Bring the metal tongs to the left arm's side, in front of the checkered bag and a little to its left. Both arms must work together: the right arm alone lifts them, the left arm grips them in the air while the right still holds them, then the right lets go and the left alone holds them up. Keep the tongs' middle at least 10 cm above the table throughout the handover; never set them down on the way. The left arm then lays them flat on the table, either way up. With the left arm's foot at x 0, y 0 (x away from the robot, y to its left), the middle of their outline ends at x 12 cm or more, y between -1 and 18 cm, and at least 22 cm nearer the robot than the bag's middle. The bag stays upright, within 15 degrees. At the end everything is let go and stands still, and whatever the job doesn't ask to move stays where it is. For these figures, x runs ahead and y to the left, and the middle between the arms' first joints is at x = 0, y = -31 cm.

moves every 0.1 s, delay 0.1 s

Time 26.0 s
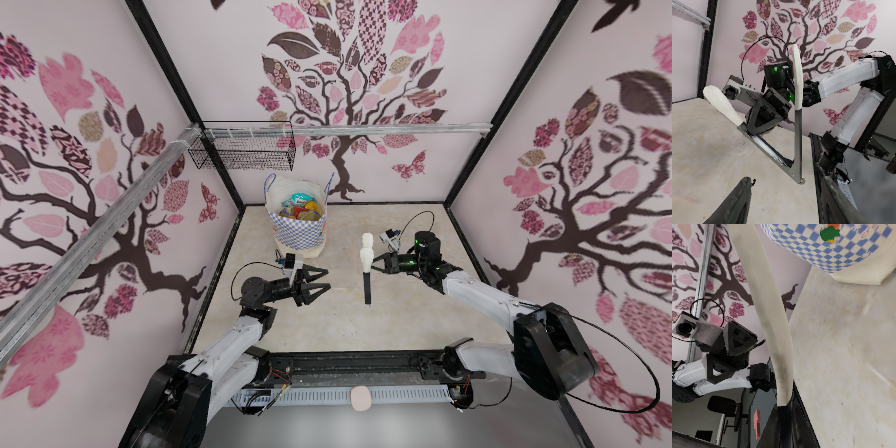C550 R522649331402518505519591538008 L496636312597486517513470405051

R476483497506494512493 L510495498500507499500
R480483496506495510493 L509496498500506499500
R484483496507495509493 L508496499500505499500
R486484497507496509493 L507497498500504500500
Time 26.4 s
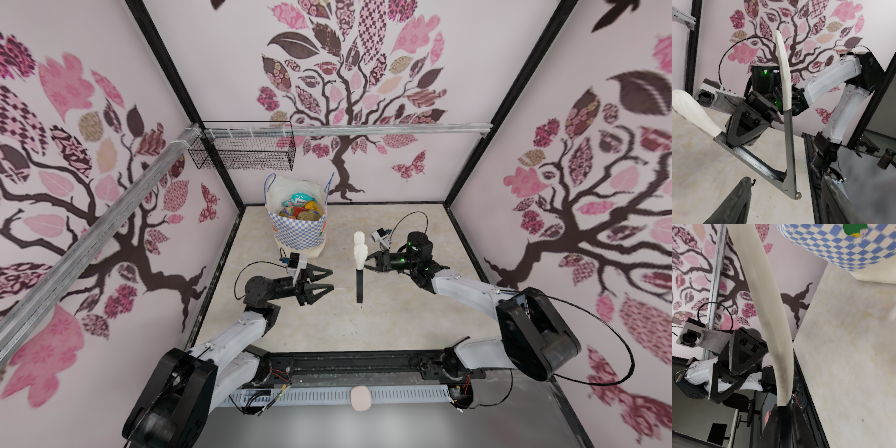C550 R516648331401512501511593535008 L498636311598485512507471405051

R487485498508497508493 L506497499499504500500
R487486497508497508493 L506498500499504500500
R487485497508497508493 L506499500499504500500
R489485498508497507493 L506500501498503500500
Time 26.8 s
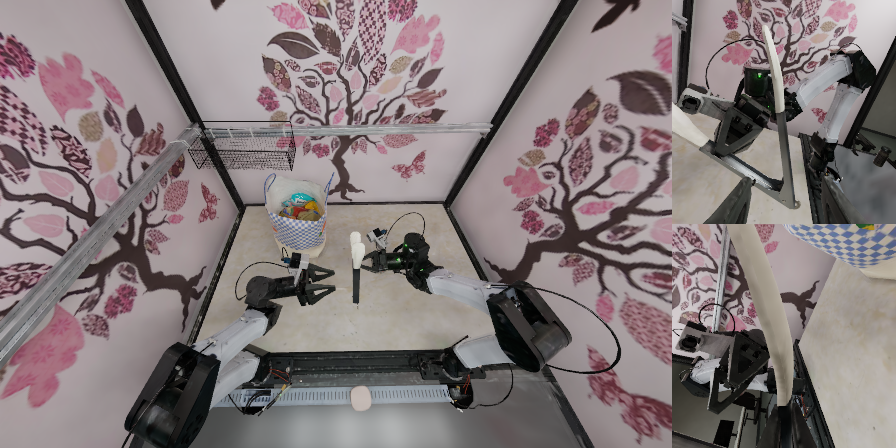C550 R513648331400509499508594533008 L500635311598484509505472404051

R492486498509498506493 L504499501498503500500
R494485498509499506493 L503499501
R495484498510499506493 L503499502
R495485498510499505493 L503499502
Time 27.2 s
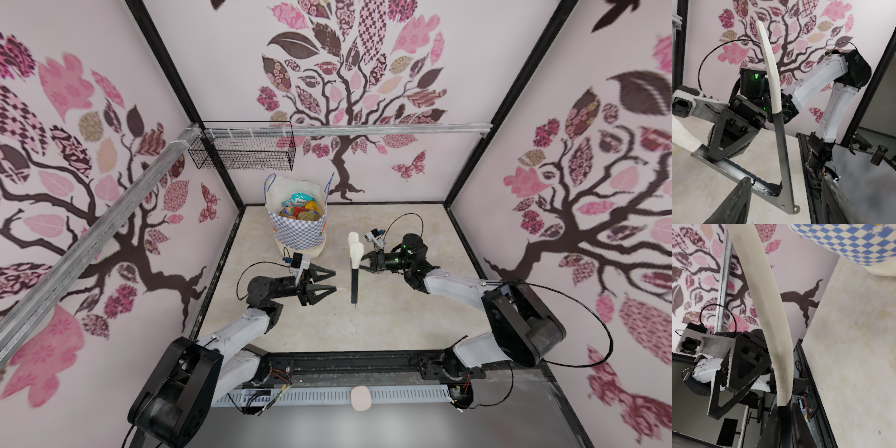C550 R513648330400507498506594533008 L500635310598483508503472404051

R496486498509498505493 L503500502
R496487498509498505493 L503500502
R496487498509498505493 L503500502
R496487498510499505493 L503500502
R496487498510499505493 L503500502
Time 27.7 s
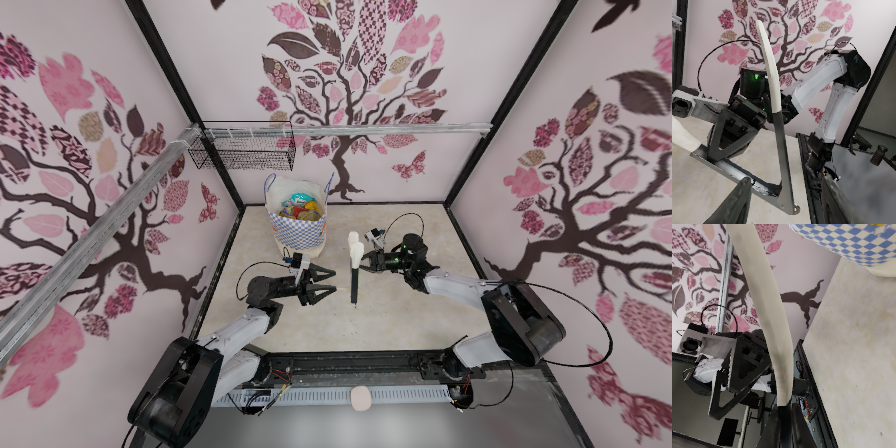C550 R513648331400507498506594533008 L500635310598483508503472404051

R496487498510499505493 L503500502
R496487498509499505493 L502501503
R496487498509499504493 L501503502497500501500
R496487497509498504493 L501504502
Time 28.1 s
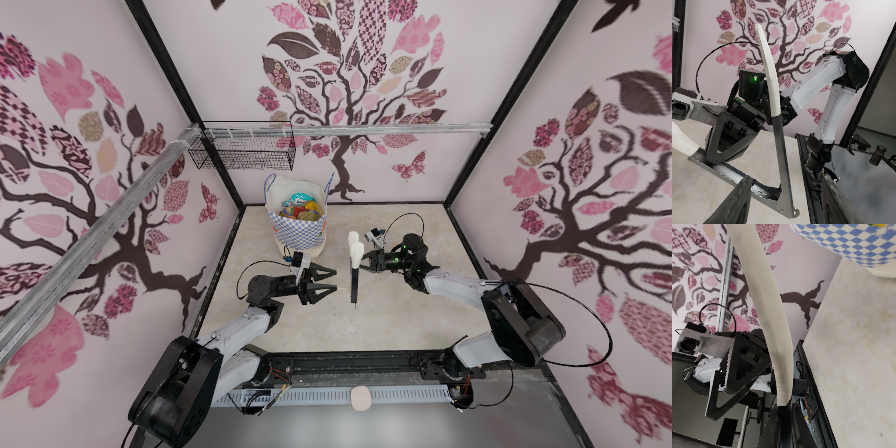C550 R512647331400507498506594533008 L501634310598483507502472404051

R496488497509498504493 L500503501
R496488498509499504493 L500503501
R496488498509499504493 L500502501
R496488498509499504493 L500502501
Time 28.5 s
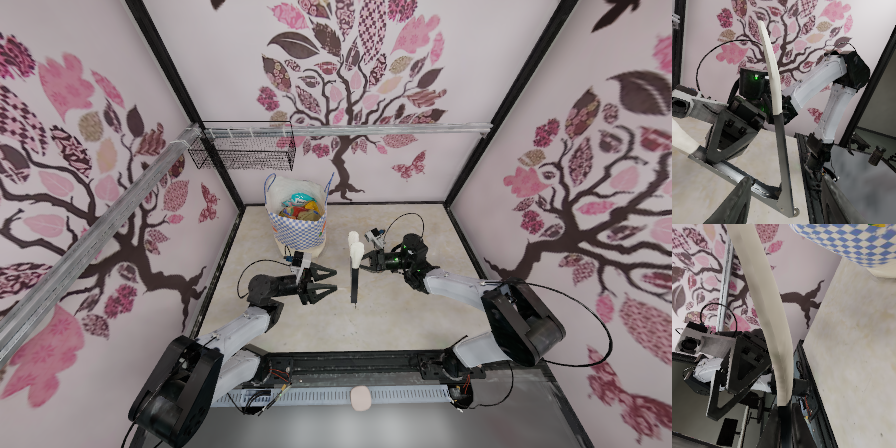C550 R512647331400507498506594533008 L501634311598484507502471404051

R496488498509499504493 L500502501
R496488497509498504493 L500502501
R496488497509498504493 L500502501
R496488497509498504493
R496488498509499504493
R496488498509499504493
R496488498509499504493
R497488499509499504493
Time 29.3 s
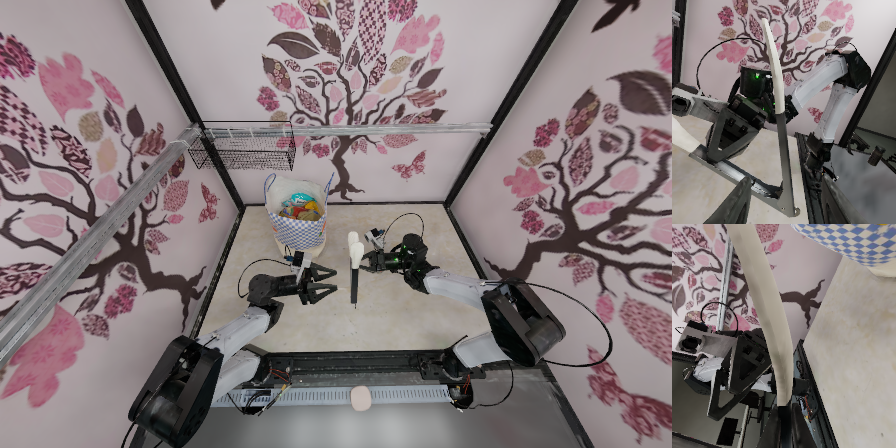C550 R512647330400507498506594533008 L501635311598484507502470405051

R497488499509499504493
R497488499509499504493
R497488499509499504493 L514498500
R497488499509499504493 L525497499
